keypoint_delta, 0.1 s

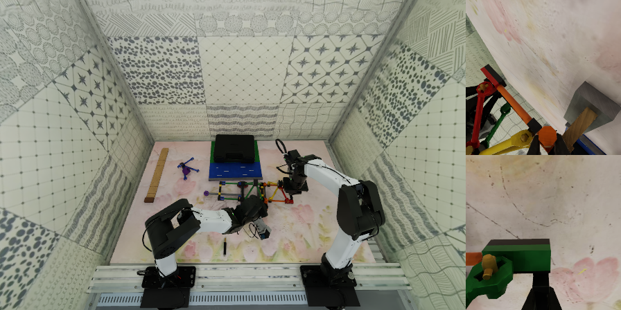R 271 797 427, 0 100 3, 100 0 -5, 9. L 139 796 359, 63 57 52, -69 72 5, 12. Camera 877, -1 77 64, 100 1 0

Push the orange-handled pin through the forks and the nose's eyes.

R500500500509500500491500500 L504500497508491498491509499
